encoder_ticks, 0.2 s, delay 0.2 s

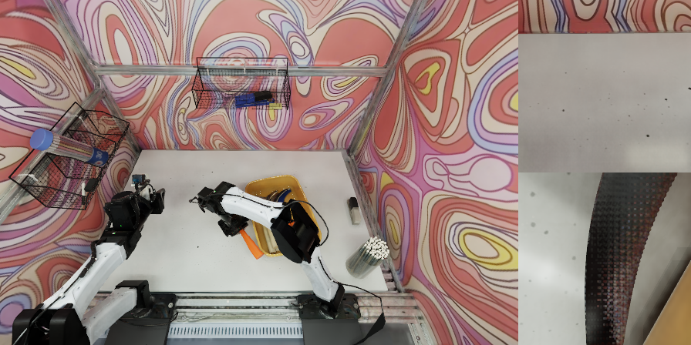R joints 55 122 103 -78 9 21, 238 -5 97, 7 -20 -98, 57 -80 21, 17. L joints 1 54 27 7 1 1, 336 305 200, 93 -2 -36, -1 -100 0, 50. Camera -139 -72 883, 64 0 -77, 0 -100 0
2677,3435,3218,1157,2156,2286,17,2055,2663,2350,2122,2062,2062,50

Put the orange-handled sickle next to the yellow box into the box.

2556,3310,3134,1161,2144,2173,0,2055,2663,2350,2122,2062,2062,51
